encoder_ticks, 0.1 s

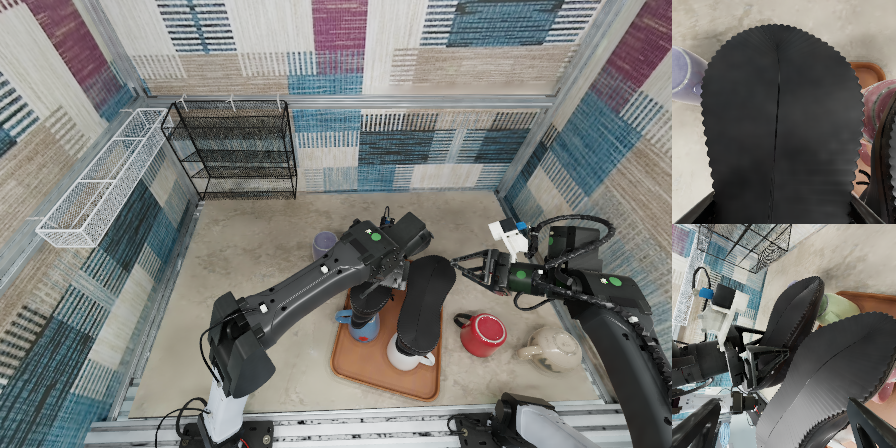R joints -11 61 59 -51 -59 13, 261 -210 266, 47 78 -42, 20 -56 -81, 92. L joints -55 115 115 -70 -16 -36, 302 -44 190, 40 -11 -91, -28 -96 -1, 82. Camera -46 55 799, 63 -1 -77, -3 -100 -1
1920,2739,2717,1464,1381,2194,92,1426,3360,3359,1247,1866,1640,82

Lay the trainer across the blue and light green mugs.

1920,2739,2717,1464,1381,2194,92,1423,3355,3325,1264,1852,1641,41
